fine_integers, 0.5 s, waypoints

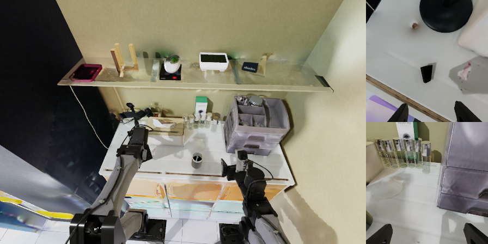R 276 -171 95, 93 19 -31, 20 -98 0, 88. L 273 265 89, 44 26 -86, 48 -88 -2, 58. Camera -96 41 774, 66 3 -75, 5 -100 1
27562,-17126,9484,-24405,-2437,-17709,8824,27304,26504,8876,-28077,-7069,-7579,5801

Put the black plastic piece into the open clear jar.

27556,-17119,9458,-24410,-2438,-17696,8786,29735,28666,5886,-27666,-7365,-8363,5782
